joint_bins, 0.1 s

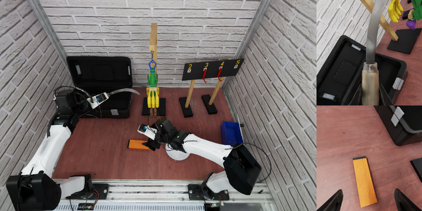R joints 48 81 48 -7 -13 -23, 240 13 144, 32 70 -64, 94 -30 15, 80. L joints 4 68 59 -14 32 60, 380 243 298, 81 -48 -35, -57 -47 -67, 22. Camera -140 -39 904, 62 -1 -79, 0 -100 1

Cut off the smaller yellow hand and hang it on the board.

136 123 133 127 157 145 224 128 129 129 127 128 128 0
